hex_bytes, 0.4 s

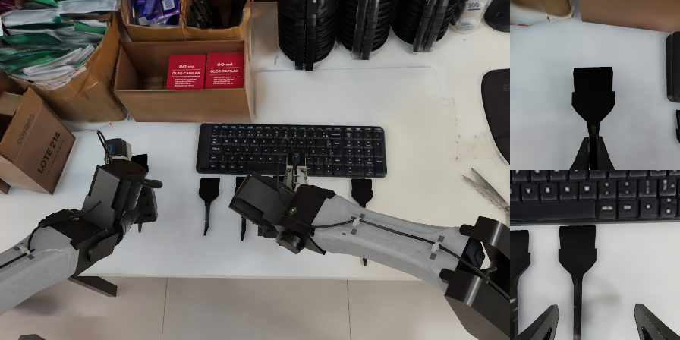R 19 835 264, 0 92 40, 100 2 -6, 73. L -268 812 307, -3 78 62, 100 -3 9, 8. Camera 864, -5 92 39, 100 6 0

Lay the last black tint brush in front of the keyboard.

8399A177E7E27F97EF00E79CA097B47E67F483CFFF
